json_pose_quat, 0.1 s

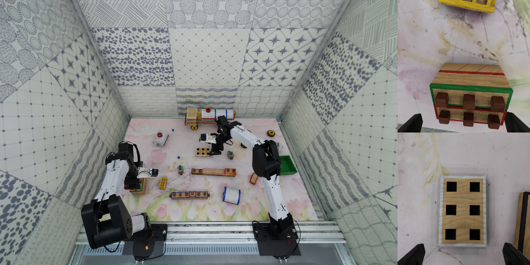R 440 -20 55, 2 51 -86, 100 -2 1, 81. L 225 366 100, 10 3 -99, -99 -7 -10, 86. Camera -112 59 894, 63 -1 -78, -1 -100 0
{"right": {"position": [0.440, -0.020, 0.055], "rotation": [0.181, -0.687, -0.677, -0.193], "gripper": 0.081}, "left": {"position": [0.225, 0.366, 0.100], "rotation": [0.046, -0.730, 0.681, -0.025], "gripper": 0.086}}

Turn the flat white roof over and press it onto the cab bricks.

{"right": {"position": [0.438, -0.017, 0.046], "rotation": [0.179, -0.690, -0.676, -0.187], "gripper": 0.082}, "left": {"rotation": [0.047, -0.731, 0.681, -0.025], "gripper": 0.087}}
